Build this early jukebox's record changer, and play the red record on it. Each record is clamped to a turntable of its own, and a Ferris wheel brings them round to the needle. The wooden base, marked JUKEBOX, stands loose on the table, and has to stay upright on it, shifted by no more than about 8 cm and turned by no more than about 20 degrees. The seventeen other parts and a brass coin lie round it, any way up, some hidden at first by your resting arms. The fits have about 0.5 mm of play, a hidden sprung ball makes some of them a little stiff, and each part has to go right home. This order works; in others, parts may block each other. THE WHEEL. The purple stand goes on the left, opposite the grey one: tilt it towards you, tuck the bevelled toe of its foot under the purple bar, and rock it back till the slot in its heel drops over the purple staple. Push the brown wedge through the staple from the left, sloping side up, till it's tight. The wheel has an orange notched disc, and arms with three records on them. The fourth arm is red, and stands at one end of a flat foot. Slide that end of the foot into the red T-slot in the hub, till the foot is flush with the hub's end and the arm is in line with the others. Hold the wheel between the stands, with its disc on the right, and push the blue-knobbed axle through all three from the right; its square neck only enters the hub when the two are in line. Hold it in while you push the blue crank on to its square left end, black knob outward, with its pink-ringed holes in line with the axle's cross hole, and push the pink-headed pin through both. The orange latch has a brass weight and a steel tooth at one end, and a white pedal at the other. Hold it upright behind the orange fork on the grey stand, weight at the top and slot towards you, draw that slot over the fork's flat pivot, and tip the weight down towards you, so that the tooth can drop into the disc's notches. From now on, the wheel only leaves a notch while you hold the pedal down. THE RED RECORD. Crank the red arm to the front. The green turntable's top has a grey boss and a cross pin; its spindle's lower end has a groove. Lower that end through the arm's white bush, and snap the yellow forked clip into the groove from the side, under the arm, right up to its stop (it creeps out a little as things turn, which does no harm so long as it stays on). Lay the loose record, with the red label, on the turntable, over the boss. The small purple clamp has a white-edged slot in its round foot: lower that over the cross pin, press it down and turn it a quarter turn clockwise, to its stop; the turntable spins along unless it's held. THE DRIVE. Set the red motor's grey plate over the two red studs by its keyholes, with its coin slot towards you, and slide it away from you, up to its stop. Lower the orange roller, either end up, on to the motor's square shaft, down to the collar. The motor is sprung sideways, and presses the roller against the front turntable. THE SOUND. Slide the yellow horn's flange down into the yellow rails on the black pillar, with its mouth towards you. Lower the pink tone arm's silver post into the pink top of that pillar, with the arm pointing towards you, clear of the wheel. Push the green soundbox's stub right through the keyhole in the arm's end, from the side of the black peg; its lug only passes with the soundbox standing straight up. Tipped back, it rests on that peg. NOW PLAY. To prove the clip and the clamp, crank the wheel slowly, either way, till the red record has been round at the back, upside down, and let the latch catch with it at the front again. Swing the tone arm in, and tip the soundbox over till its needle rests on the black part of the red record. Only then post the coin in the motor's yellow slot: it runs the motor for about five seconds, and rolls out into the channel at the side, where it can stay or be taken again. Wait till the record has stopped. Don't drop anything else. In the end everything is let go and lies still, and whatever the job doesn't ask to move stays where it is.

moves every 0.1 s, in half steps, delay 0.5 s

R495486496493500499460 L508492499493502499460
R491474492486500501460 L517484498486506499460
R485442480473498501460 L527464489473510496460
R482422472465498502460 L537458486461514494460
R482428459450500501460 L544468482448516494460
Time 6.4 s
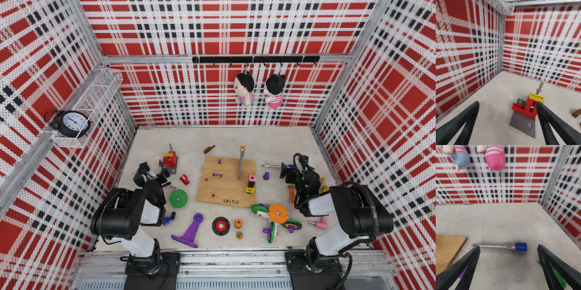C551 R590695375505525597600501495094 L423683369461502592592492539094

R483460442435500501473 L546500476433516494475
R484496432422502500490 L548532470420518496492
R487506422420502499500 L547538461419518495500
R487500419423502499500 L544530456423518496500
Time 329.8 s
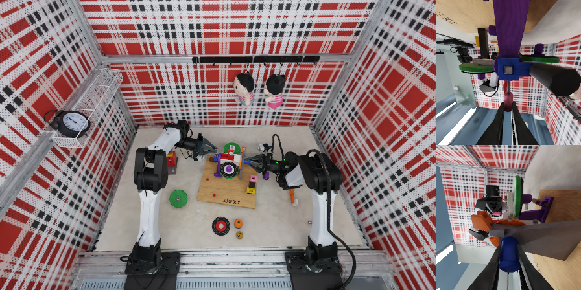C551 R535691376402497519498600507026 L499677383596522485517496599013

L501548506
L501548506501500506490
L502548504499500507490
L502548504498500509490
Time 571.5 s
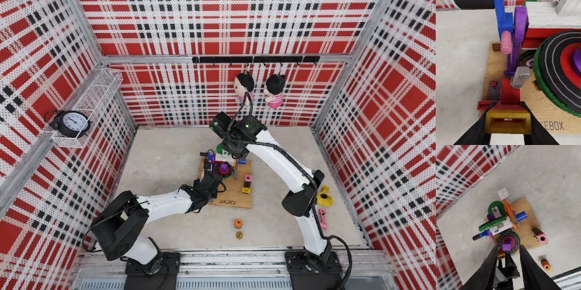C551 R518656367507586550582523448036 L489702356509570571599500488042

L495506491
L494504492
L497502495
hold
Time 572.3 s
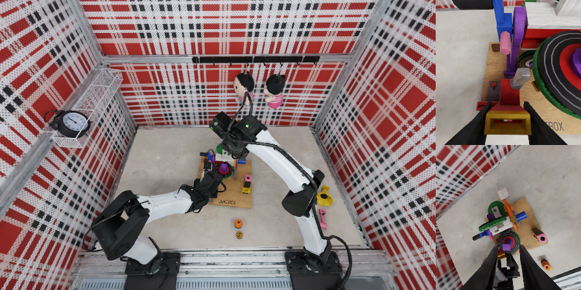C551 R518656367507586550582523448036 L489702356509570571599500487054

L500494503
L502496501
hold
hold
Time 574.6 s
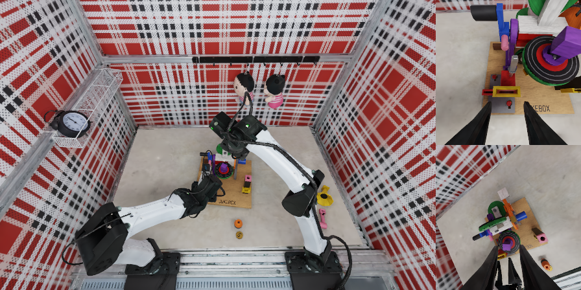C551 R518656367507586550582523448036 L489695348511570571599498486053

L484564500512496523500
L480584502512496526500
L485570506512498523500
L491550511516500518500
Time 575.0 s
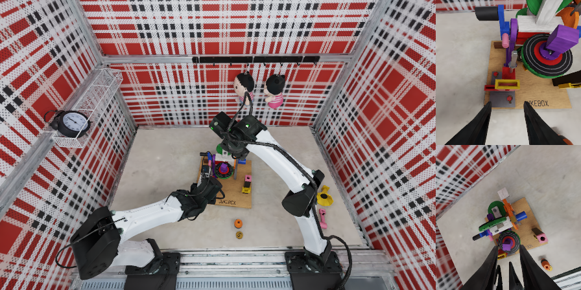C551 R518656367507586550582523448036 L488693345511570571599499486053

L496532515520500514500
L495534512517500514500
L491534508513500516500
L492528506511500515500
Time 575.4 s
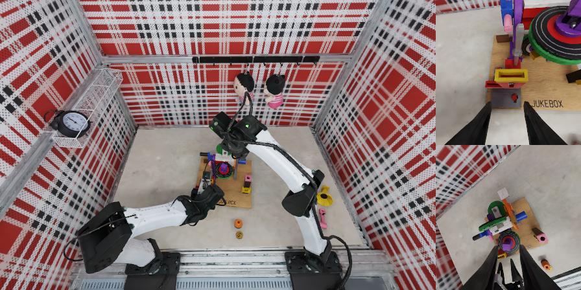C551 R518656367507586550582523448036 L486704343502569572599510487053

L493524505510500513500
L492524504510500513500
L490524502507500514500
L489524501507502514500
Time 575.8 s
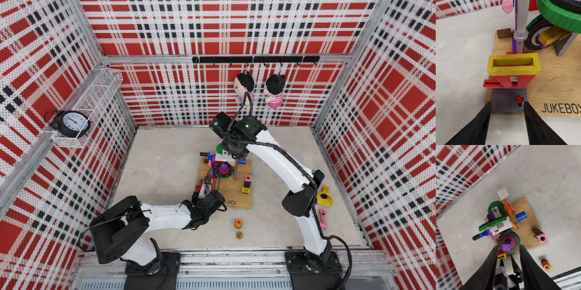C551 R518656367507586550582523448036 L485709344500565576598514488053

L490524500507502514500
L490518500505502512500
L493514499504500511500
L493508499502500510500
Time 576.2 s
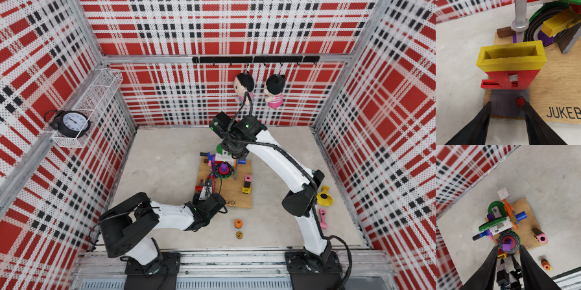C551 R518656367507586550582523448036 L485712345498562578598517489053

L491510498502500510500
L491510498502500510500
L491510498502500510500
L491510498501500508500
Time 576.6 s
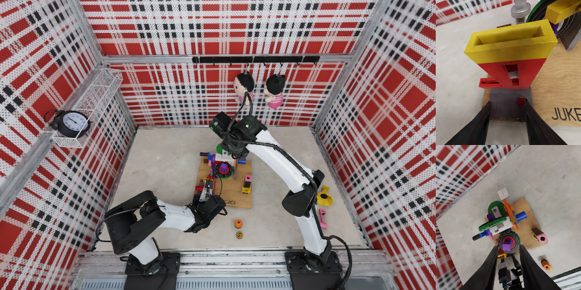C551 R518656367507586550582523448036 L485714345497560580598519489053

L491508498499500507500
L491506498
L491506498
L491506498
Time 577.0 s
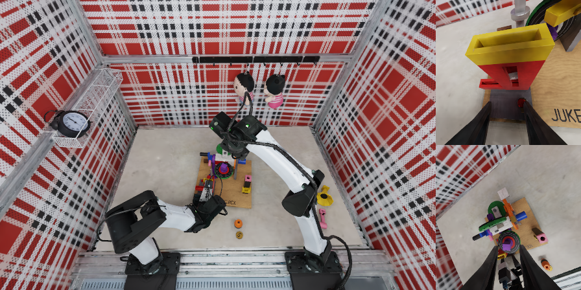C551 R518656367507586550582523448036 L485714345497560580597520489053

L491506498
L494506498
L495506496
L495506496
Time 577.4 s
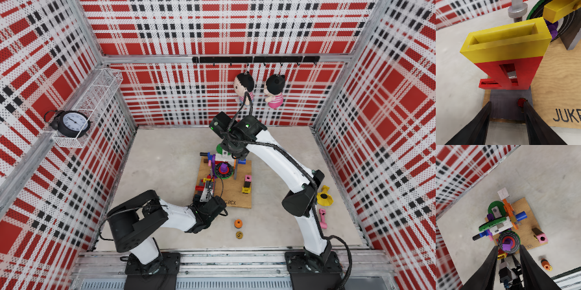C551 R518656367507586550582523448036 L485715345496559581597522489053

L495506496
L495506496
L495506496
L495506496
L497504497
L497504497
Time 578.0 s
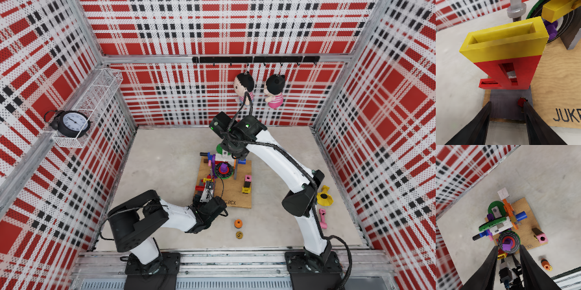C551 R518656367507586550582523448036 L485715345496559581597522489053

L497504497
L497504497
L497504497
L498504499
L498504506499500502460
L498504512499500502460
L492502519500498503465
L505492525503500497486
L514490527502502494500
L521490528502502491500
L524490525503502490500
L524490518502504488500
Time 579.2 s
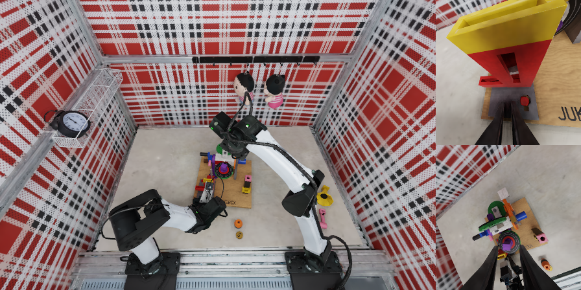C551 R518656367507586550582523448036 L483716345494560580596525488008

L524490515502504488500
L524490515502504488500
L524490515502504488500
L524490515502504488500
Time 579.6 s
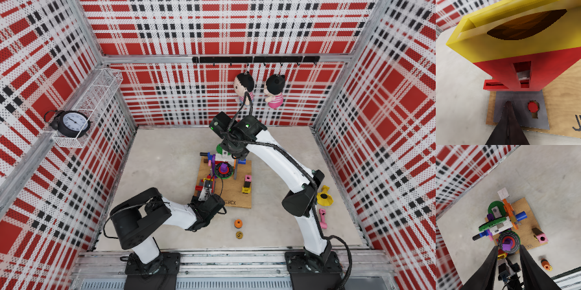C551 R518656367507586550582523448036 L481717347491560580595528490000

L524490512502504488500
L521490509502502491500
L516490508502502494500
L512490507
L509492505
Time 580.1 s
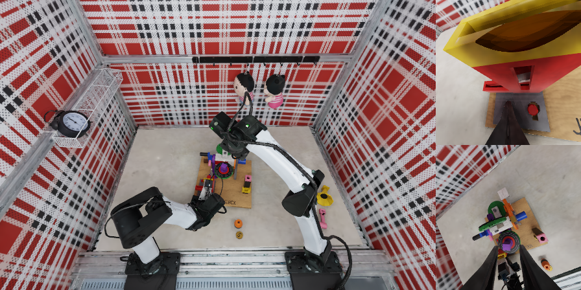C551 R518656367507586550582523448036 L482717348491560580596528490000

L505492504
L505492504
L503492503
L502492504
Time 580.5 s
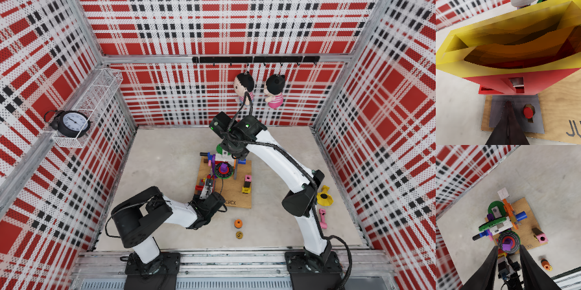C551 R518656367507586550582523448036 L483716349494561579596525488000

L502492504
L502492504
L500494503
L500494503
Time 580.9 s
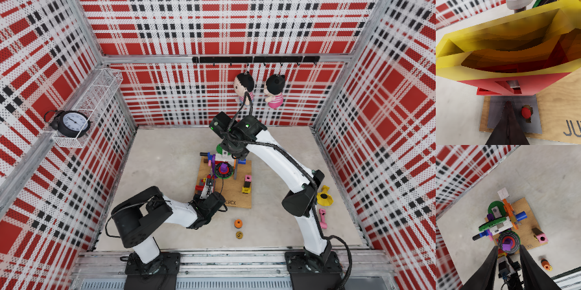C551 R518656367507586550582523448036 L484716349495561579596524488000

L500494503
L499494502
L499494502
L499496502
L499496502
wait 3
L500498503
L501498508
L503494515503498497500
L505488522505498497500
L510484526508498494500
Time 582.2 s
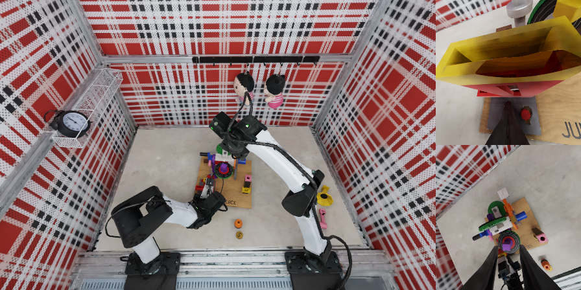C551 R518656367507586550582523448036 L484716349495560580596524488000

L511482527508498494500
L513478531509498492500
L516474537512496489500
L519472537513496487500
L518474535512498489500
L519476534512498489500
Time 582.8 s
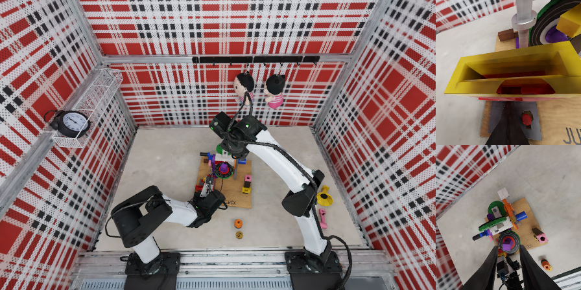C551 R518656367507586550582523448036 L484715351494559581597524489000

L519476534512498489500
L519474534513496487500
L519474534511496486500
L517476532511496486500
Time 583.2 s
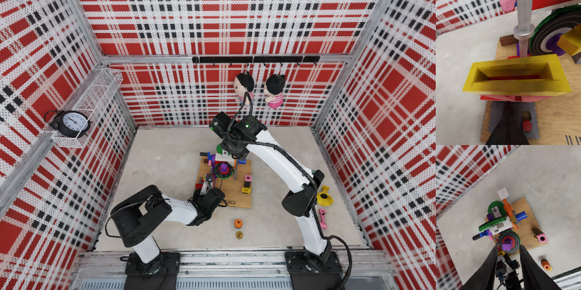C551 R518656367507586550582523448036 L484713353494557582597522491000

L519476534511496486500
L519474534511496486500
L519476534511496486500
L519476531511496486500
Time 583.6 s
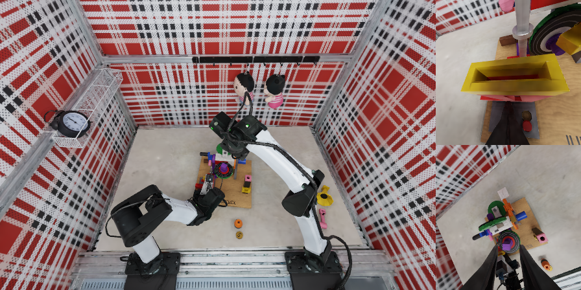C551 R518656367507586550582523448036 L484713354494557582597523491000

L519476531511496486500
L515482520508498491500
L512490507505500494500
L509500486500502497500
L505508465494504501500
L517506444489508501500
L528504425483514502500
L535496420480516502500
L540490424477516502500
L544484430476516501500
L550480430474516500540
L548484426473518501540
L546484422472518503540
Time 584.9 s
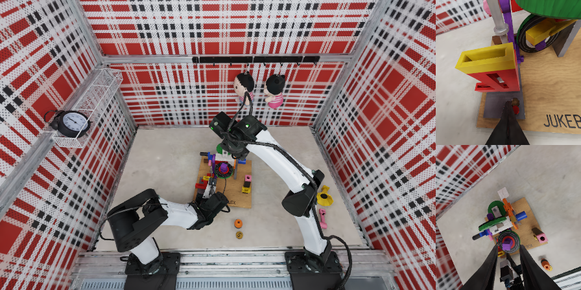C551 R518656367507586550582523448036 L489712347500559581596522484000

L544484422472520503519
L544482422472520503511
L544482422472520503500
L545488420470518501500
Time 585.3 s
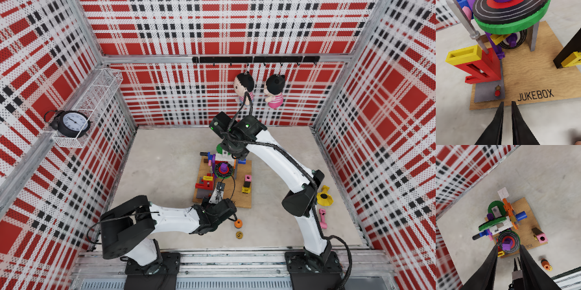C551 R518656367507586550582523448036 L498706338509564576595519473027

L542496421469516503500
L535506426471514504500
L516516446475510508500
L504536454477506509500
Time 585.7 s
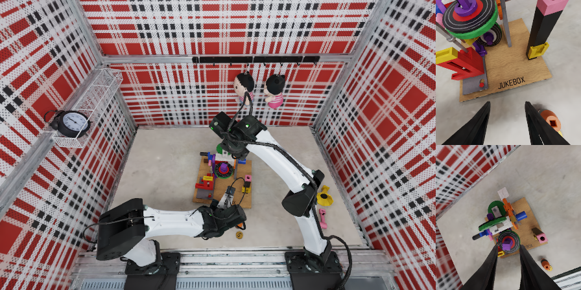C551 R518656367507586550582523448036 L508701328518571568591514461057

L497544459477502509500
L500546459478502508500
L502544460478502508500
L501538467482500506500
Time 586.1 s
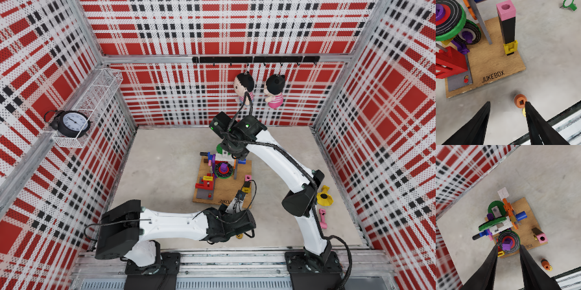C551 R518656367507586550582523448036 L517696318526576559588507452057

L500534469482500506500
L499532470485500506500
L500530472485502506500
L500532472485502506500
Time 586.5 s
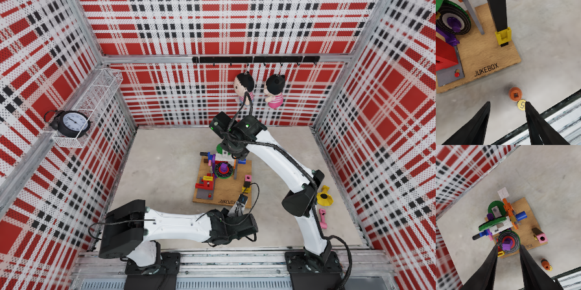C551 R518656367507586550582523448036 L518700314526581553587505451057

L499530473485502506500
L498524477488500505500
L498520480491500505500
L498518483492500506500
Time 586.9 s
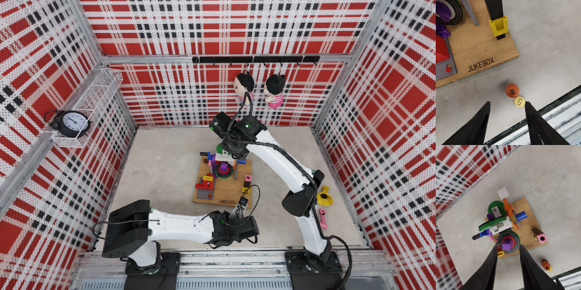C551 R518656367507586550582523448036 L518703312526583550587502451057

L497518485492502506500
L497516485493502505500
L496512489493500505500
L496508492
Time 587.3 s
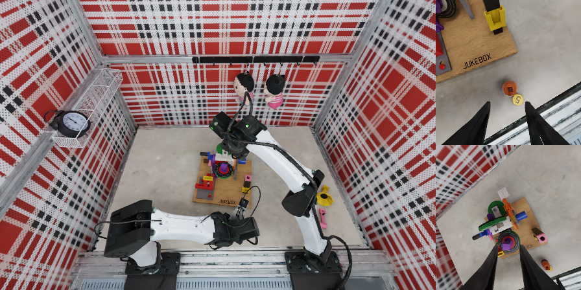C551 R518656367507586550582523448036 L519704310526584547587501450057

L495504496
hold
hold
hold
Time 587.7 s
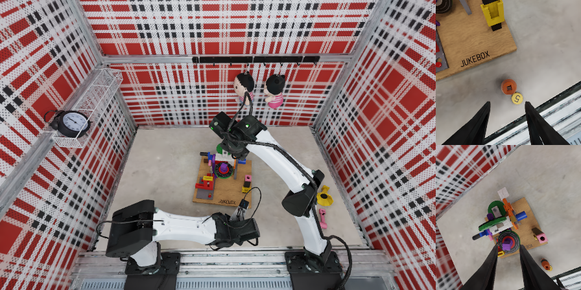C551 R518656367507586550582523448036 L519706309525586545587501450057

hold
hold
L499498504503508497500
L498500506504516495500
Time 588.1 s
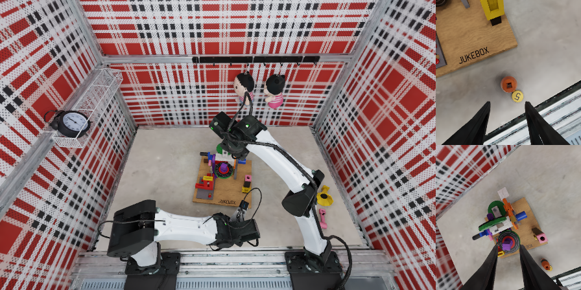C551 R518656367507586550582523448036 L518707308523587544587502450057

L495500509505530491500
L491500511507544488500
L493496515510550485500
L501494514512556482500
L510492510512560482500
L511492509514562480500
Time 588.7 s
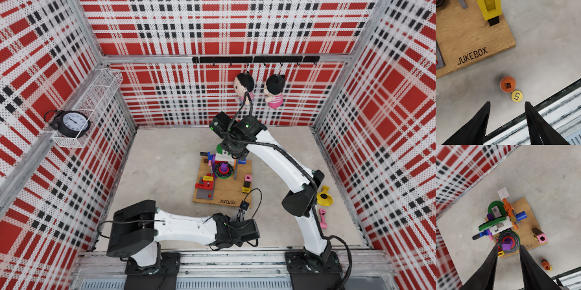C551 R518656367507586550582523448036 L518707308525587543585501447057

L511490509514564480500
L511490506515564479500
L512488505515566479500
L512486502516566477500
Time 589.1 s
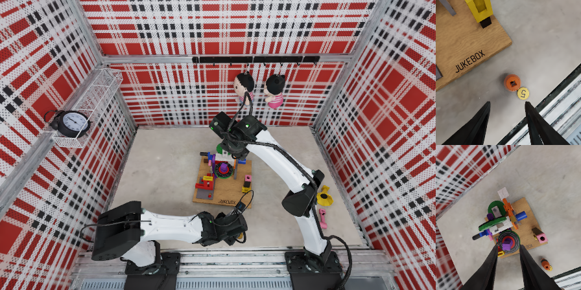C551 R518656367507586550582523448036 L514709309537585538572499431057

L510486500516568477500
L507486498516568477500
L505486497516568477500
L505488494518568476500
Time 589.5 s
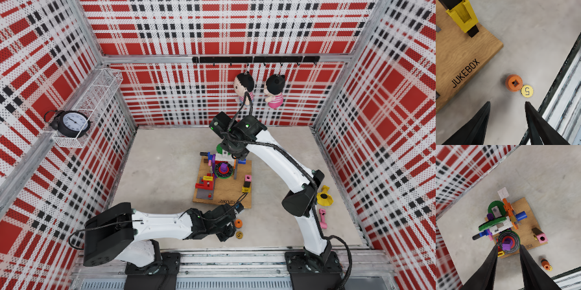C551 R518656367507586550582523448036 L513710312552581527550497413057

L506492489514554480500
L506498484509538486500
L505498481506524489500
L505498488505516491500
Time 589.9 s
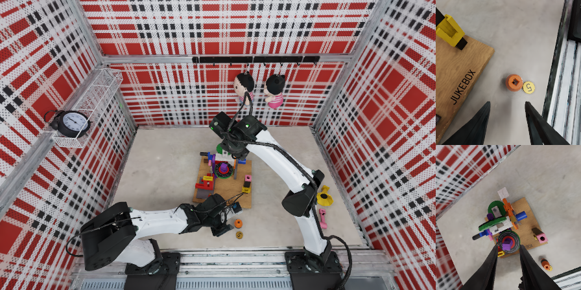C551 R518656367507586550582523448036 L512710314561577516529498404057

L502500491504510493500
L501500493504508493500
L500500497502506494500
hold
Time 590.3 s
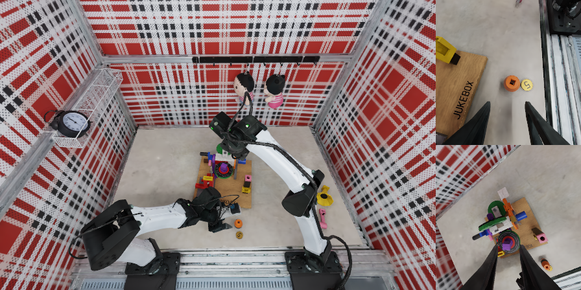C551 R518656367507586550582523448036 L512709315568573506508500400057

L503496503
hold
hold
hold
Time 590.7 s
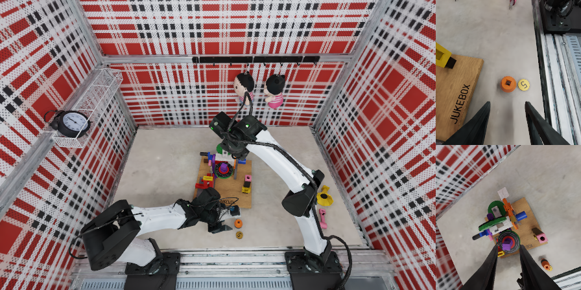C551 R518656367507586550582523448036 L513709313570571503503501400057

hold
hold
L513516497499494502500
L524528499499492502500
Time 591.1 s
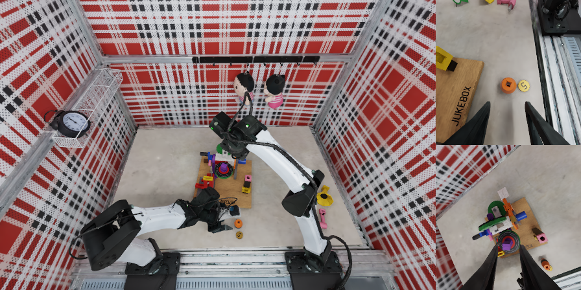C551 R518656367507586550582523448036 L513708313572570503502502400057

L527532502499488502500
L529528506499488502500
L528516510501488498500
L527510514503488497500
L524504515504490498500
L523502513504492498500
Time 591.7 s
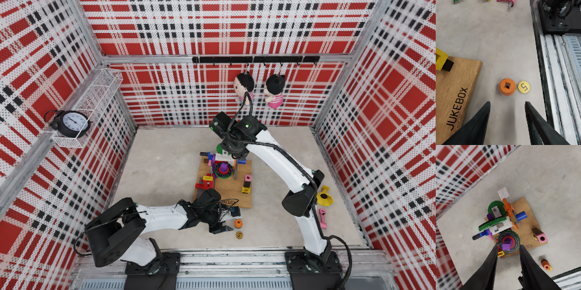C551 R518656367507586550582523448036 L515711313571571503503501400057

L523504513504492498500
L524504512503494497500
L525502513503494497500
L523496513504494495500
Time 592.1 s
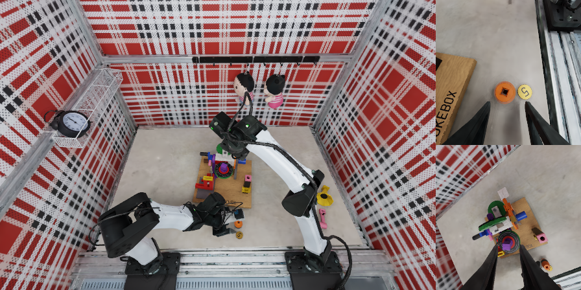C551 R518656367507586550582523448036 L517716312570571504505500400057

L521490512504494495500
L520486514504494495500
L517488511503496497500
L515490513
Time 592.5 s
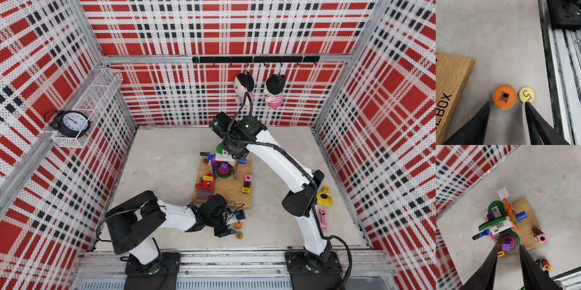C551 R518656367507586550582523448036 L519718312569572504506500400057

L515490513
L512492510
L506496505
hold
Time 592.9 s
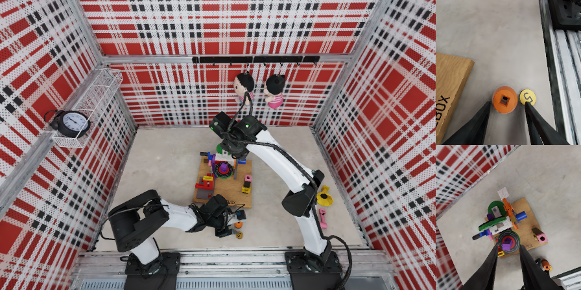C551 R518656367507586550582523448036 L519719312570571505507500400057

hold
hold
L500498500500500500460
L500498500500500500460
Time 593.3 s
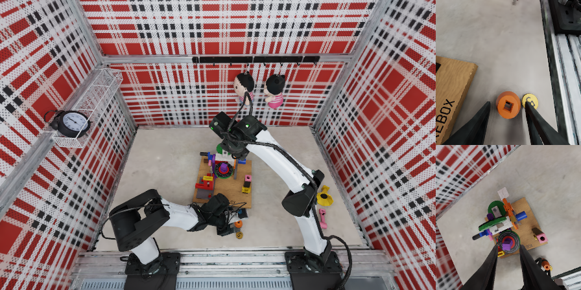C551 R518656367507586550582523448036 L521718314571570506508501400057

L500500500500500500461
L500500500500500500465
L500500500500500500465
L500500500500500500465
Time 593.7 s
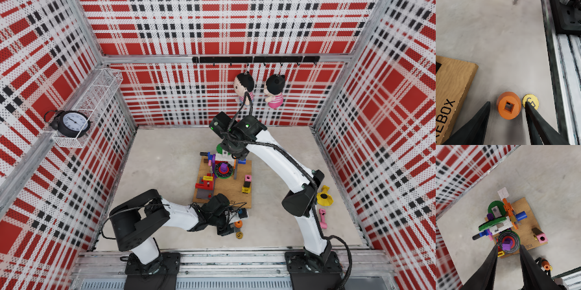C551 R518656367507586550582523448036 L521718314570571507509501400039

hold
hold
hold
hold
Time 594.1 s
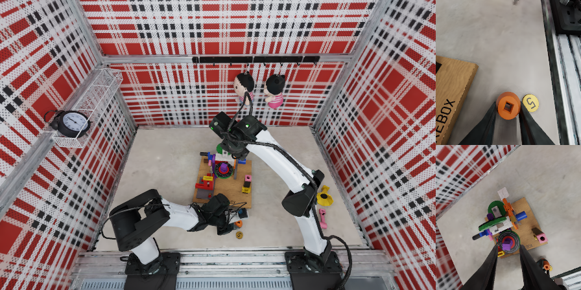C551 R518656367507586550582523448036 L521718314570571507509501400036

R512500482498500496500 L500482500
R524502465495498493500 L500468500
R531498456495498491500 L500458500
R522476467 L503460500
R517466470506498502500 L509452502504500493490
R521472471503500500500 L513450503503502490490
R524480471 L515448504503502490490
R520482475503500500500 L518446507505502488490
R520482475501500498500 L518448507506502487490
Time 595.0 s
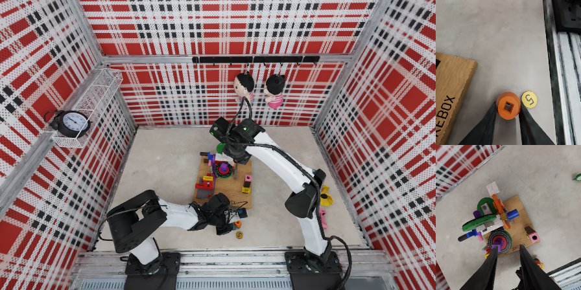C551 R522660363512588545584515447036 L520717313567574506509500400036

R518478478 L515450507505502488490
R515478479503500500500 L513450506505502488490
R518480476 L516448506506502487490
R515480481 L518452507506502487490
